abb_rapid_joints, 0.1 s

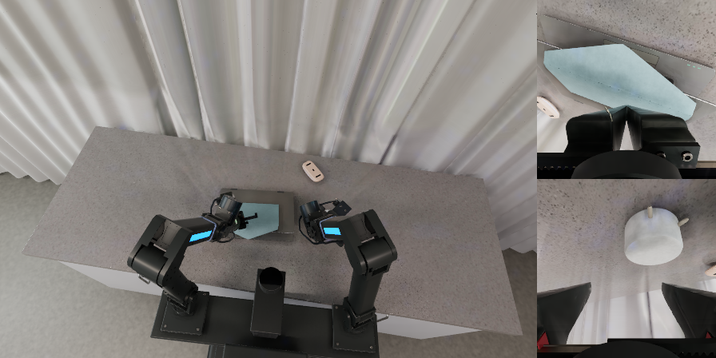R joints 26 107 41 -7 41 65, 329 -215 105, 49 -49 -72, 71 71 -1, 83. L joints -22 90 31 1 -1 -38, 297 131 119, 48 -19 -86, -20 93 -31, 0. Camera -129 14 1128, 52 3 -86, 9 -100 2
T_ROB_R: MoveAbsJ [26.0,106.9,41.3,-6.7,40.7,64.7], vmax, fine, tool0;
T_ROB_R: g_MoveTo 83.2;
T_ROB_L: MoveAbsJ [-21.7,89.9,30.5,0.8,-0.6,-37.7], vmax, fine, tool0;
T_ROB_L: g_MoveTo 0.0;

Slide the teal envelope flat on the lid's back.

T_ROB_R: g_MoveTo 83.8;
T_ROB_L: MoveAbsJ [-22.1,94.0,34.0,1.3,-0.7,-26.6], vmax, fine, tool0;
